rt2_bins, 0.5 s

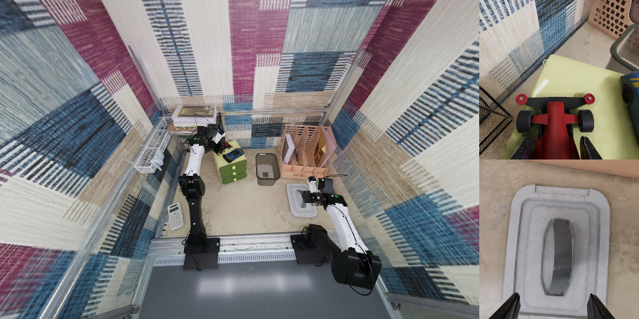R 225 -339 122, 48 -2 -88, -4 -100 0, 53. L 558 182 251, 47 -64 -61, -79 -61 2, 40. Camera -118 75 925, 63 0 -78, -3 -100 -2

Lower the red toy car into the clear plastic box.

0 128 128 128 128 128 128 110 116 139 147 106 112 128 156
